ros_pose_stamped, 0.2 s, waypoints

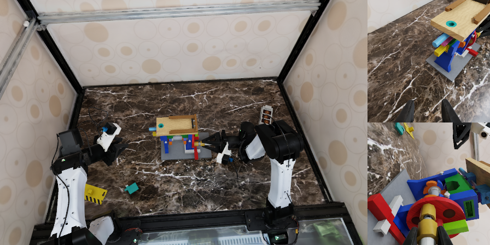R 314 -77 81, 4 100 -5, 32 3 95, 21. L 278 253 200, 58 -63 -52, -74 -67 0, 33. Camera -113 46 927, 54 -4 -84, -7 -100 0
right_pose: {position: {x: 0.3143, y: -0.0765, z: 0.0808}, orientation: {x: -0.133, y: -0.712, z: -0.682, w: 0.097}}
right_gripper: {position: 0.0209}
left_pose: {position: {x: 0.2783, y: 0.2526, z: 0.2002}, orientation: {x: 0.798, y: -0.351, z: 0.448, w: 0.199}}
left_gripper: {position: 0.0330}

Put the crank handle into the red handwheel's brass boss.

right_pose: {position: {x: 0.3155, y: -0.0735, z: 0.0830}, orientation: {x: -0.236, y: -0.686, z: -0.659, w: 0.199}}
right_gripper: {position: 0.0000}
left_pose: {position: {x: 0.2784, y: 0.2527, z: 0.2003}, orientation: {x: 0.797, y: -0.351, z: 0.449, w: 0.198}}
left_gripper: {position: 0.0336}
